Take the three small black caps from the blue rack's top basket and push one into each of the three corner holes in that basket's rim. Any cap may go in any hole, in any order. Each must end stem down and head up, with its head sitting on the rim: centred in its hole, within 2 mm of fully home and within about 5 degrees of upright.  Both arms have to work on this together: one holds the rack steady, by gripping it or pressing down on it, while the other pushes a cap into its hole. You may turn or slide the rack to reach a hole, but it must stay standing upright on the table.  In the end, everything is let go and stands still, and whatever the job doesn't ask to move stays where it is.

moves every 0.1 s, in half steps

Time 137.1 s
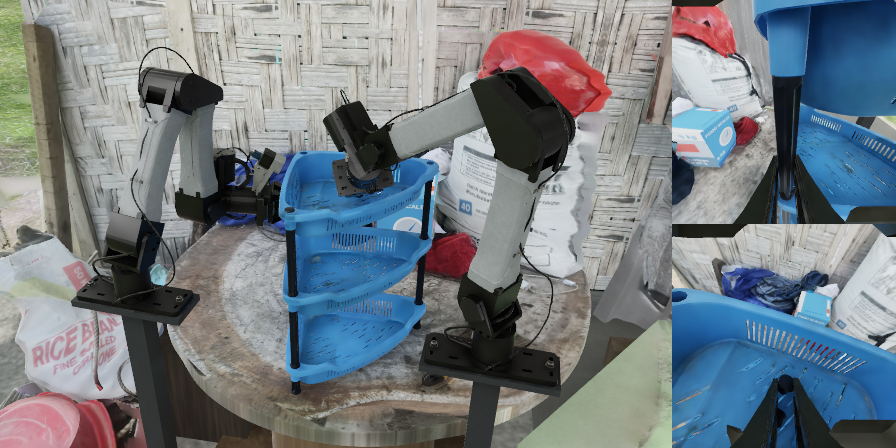C529 R513632535500555584598483511017 L487652546600507497497500400017

R508514497499504494500 L498506500
R506514497499504494500 L498506500
R506514497499502494500 L498506500
R507514495497502494500 L498506500
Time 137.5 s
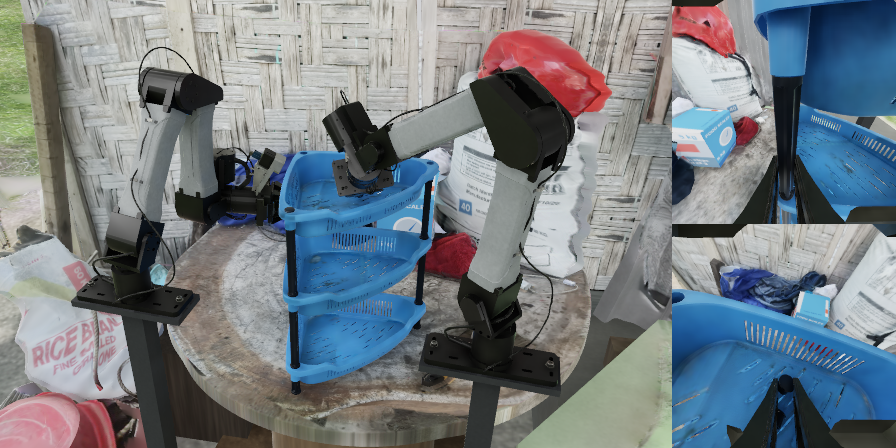C529 R513632535501554584598482510017 L487652546600507497497500400017

R507514495 L498506500
R505514494 L498506500
R504512496 L498506500
R502512496 L498506500
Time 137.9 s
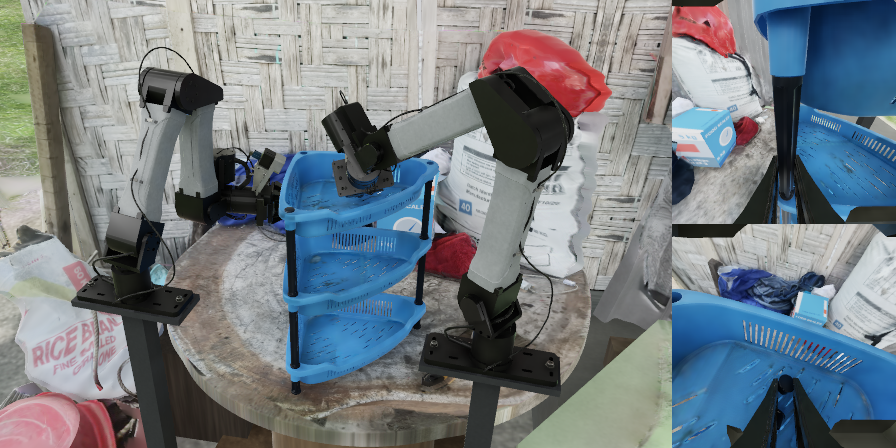C529 R514632535503554584598481509017 L487652546600507497497500400017

R502512496 L498506500
R502512496 L498506500
R500512496 L498506500
R502512496 L498506500
R500498496500498502521 L498506500
